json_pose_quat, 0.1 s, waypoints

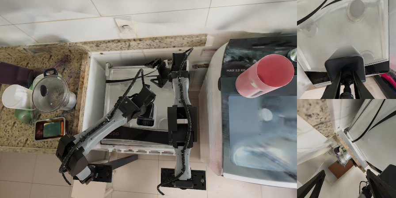R 510 -66 97, 22 89 -39, -57 -20 -79, 92. L 328 -45 79, 20 -4 -98, -26 -97 -1, 28. Camera 172 -212 937, 23 17 -96, 3 -99 -16
{"right": {"position": [0.510, -0.066, 0.097], "rotation": [0.547, -0.772, 0.315, 0.079], "gripper": 0.092}, "left": {"position": [0.328, -0.045, 0.079], "rotation": [0.009, 0.986, -0.130, 0.102], "gripper": 0.028}}

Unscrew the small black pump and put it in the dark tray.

{"right": {"position": [0.493, -0.071, 0.112], "rotation": [0.572, -0.734, 0.342, 0.130], "gripper": 0.093}, "left": {"position": [0.342, -0.027, 0.120], "rotation": [0.041, 0.978, -0.138, 0.151], "gripper": 0.000}}
